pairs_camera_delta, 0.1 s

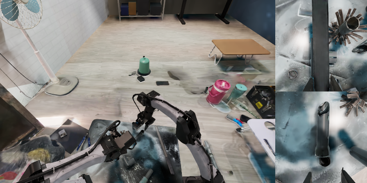R 35 232 852, -26 85 46, -77 -47 44, 37. L -115 314 732, -9 31 95, 97 -17 15, 21. Camera 848, 0 -68 -73

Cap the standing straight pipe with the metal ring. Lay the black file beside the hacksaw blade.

R: position x=+1 y=+4 z=+2 rotation rx=-1.0 ry=-0.2 rz=+0.3 grip=+1 | L: position x=+0 y=+0 z=+0 rotation rx=+0.1 ry=+0.1 rz=-0.1 grip=-21
